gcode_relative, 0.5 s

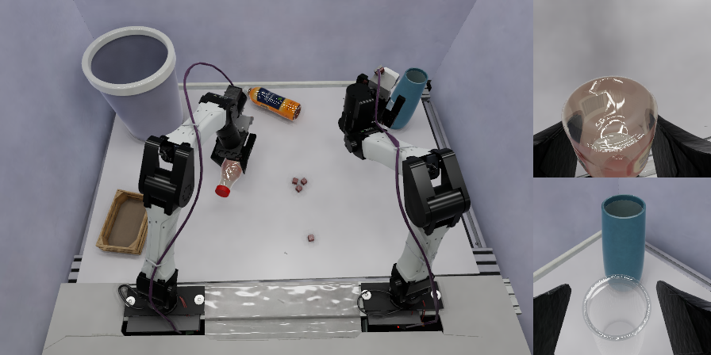R 504 -303 218, 71 -71 -6, -71 -71 2, 85. L 376 131 67, 3 -16 -99, -30 -94 14, 60. Camera -171 49 956, 50 -1 -87, -2 -100 0

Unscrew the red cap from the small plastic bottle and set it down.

T1 G91 G1 X-83.2 Y108.2 Z14.1 A20.0 B11.7 C13.1 S86.2
T2 G91 G1 X-21.5 Y-21.7 Z12.9 A-0.6 B16.8 C15.3 S56.5
